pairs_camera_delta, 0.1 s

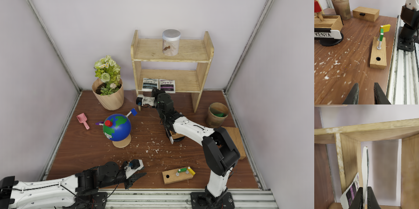R -15 -79 861, -27 -66 70, 7 -74 -67, 5. L -67 313 732, 85 4 53, 34 73 -60, 25. Camera 883, 0 -64 -77

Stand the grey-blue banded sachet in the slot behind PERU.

R: position x=+23 y=+13 z=-16 rotation rx=-12.6 ry=-1.2 rz=+3.7 grip=-5 | L: position x=+0 y=+0 z=+0 rotation rx=+0.0 ry=+0.0 rz=+0.0 grip=+1
